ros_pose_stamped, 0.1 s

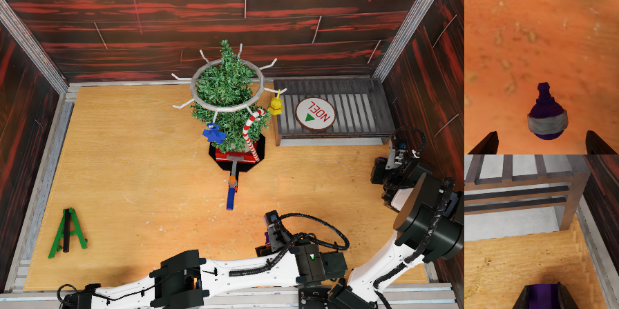R 404 -515 22, 81 -9 -58, -11 -99 0, 24. L 143 -146 61, 47 17 -86, 30 -95 -2, 69. Camera -20 -46 924, 46 0 -89, -2 -100 -2
right_pose: {position: {x: 0.4043, y: -0.5147, z: 0.0221}, orientation: {x: 0.886, y: -0.049, z: 0.460, w: 0.026}}
right_gripper: {position: 0.0241}
left_pose: {position: {x: 0.1427, y: -0.1462, z: 0.0611}, orientation: {x: -0.954, y: -0.145, z: -0.256, w: 0.052}}
left_gripper: {position: 0.0693}

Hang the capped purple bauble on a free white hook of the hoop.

right_gripper: {position: 0.0000}
left_pose: {position: {x: 0.1487, y: -0.1501, z: 0.0443}, orientation: {x: -0.953, y: -0.161, z: -0.253, w: 0.035}}
left_gripper: {position: 0.0701}
